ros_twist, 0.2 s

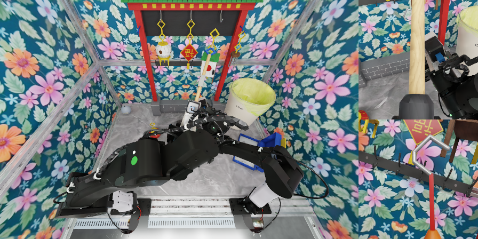R 437 -58 355, 94 16 32, 6 -95 31, 18. L 203 22 468, 92 -26 -30, -29 -96 -5, 24. Camera -46 62 799, 62 0 -78, 0 -100 0

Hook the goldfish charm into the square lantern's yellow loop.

right_twist: {linear: {x: 0.030, y: -0.012, z: 0.013}, angular: {x: 0.03, y: 0.00, z: -0.05}}
right_gripper: {position: 0.000}
left_twist: {linear: {x: 0.000, y: 0.000, z: 0.000}, angular: {x: 0.00, y: 0.00, z: 0.00}}
left_gripper: {position: 0.000}
